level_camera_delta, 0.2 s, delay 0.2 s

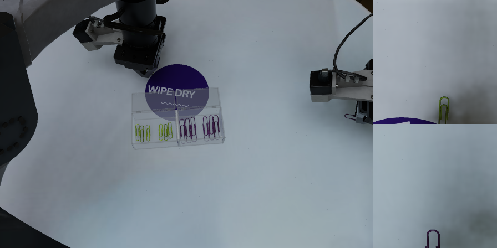R 297 509 211, 0 100 -2, 21 2 98, 9. L -76 538 321, -3 100 -6, 20 6 98, 22. Camera 567, 0 93 36, 100 0 0

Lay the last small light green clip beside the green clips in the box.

R500500500500500500495 L503509509505502497501
